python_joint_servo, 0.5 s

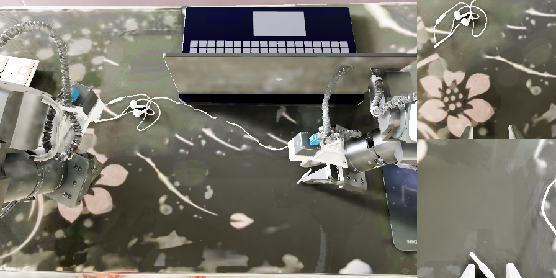R joints 0 100 46 -35 -40 -91, 265 -171 16, 2 64 -77, 100 1 4, 27. L joints -22 55 46 -51 2 3, 222 183 152, 46 -23 -86, -44 -90 0, 31. Camera -13 -15 691, 45 3 -89, 1 -100 -3
right.servo_j([0.001, 1.743, 0.810, -0.607, -0.699, -1.583])
right.gripper.move(0.027)
left.servo_j([-0.389, 0.952, 0.809, -0.891, 0.036, 0.057])
left.gripper.move(0.031)

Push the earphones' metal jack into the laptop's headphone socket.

right.servo_j([-0.014, 1.756, 0.815, -0.602, -0.698, -1.600])
right.gripper.move(0.021)
